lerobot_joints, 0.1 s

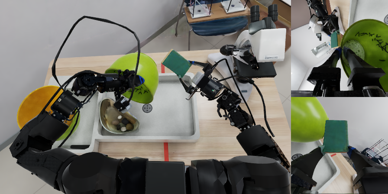R joints 22 34 -31 73 3 18 32, 408 -70 244, 70 71 -2, 64 -61 47, 55. L joints -54 -63 53 102 53 -15 -45, 326 83 300, 35 -76 -55, 8 61 -79, 5. Camera -4 10 864, 43 9 -90, 2 -100 -9
{"right_j1.pos": 21.9, "right_j2.pos": 33.6, "right_j3.pos": -30.5, "right_j4.pos": 73.2, "right_j5.pos": 2.8, "right_j6.pos": 18.2, "right_j7.pos": 32.2, "right_grip.pos": 54, "left_j1.pos": -54.3, "left_j2.pos": -63.0, "left_j3.pos": 52.9, "left_j4.pos": 102.5, "left_j5.pos": 52.8, "left_j6.pos": -15.1, "left_j7.pos": -45.5, "left_grip.pos": 5}

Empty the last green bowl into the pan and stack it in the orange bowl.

{"right_j1.pos": 23.4, "right_j2.pos": 32.2, "right_j3.pos": -31.4, "right_j4.pos": 69.5, "right_j5.pos": 1.4, "right_j6.pos": 17.7, "right_j7.pos": 35.4, "right_grip.pos": 13, "left_j1.pos": -56.4, "left_j2.pos": -62.7, "left_j3.pos": 53.3, "left_j4.pos": 103.2, "left_j5.pos": 54.9, "left_j6.pos": -15.5, "left_j7.pos": -47.7, "left_grip.pos": 0}
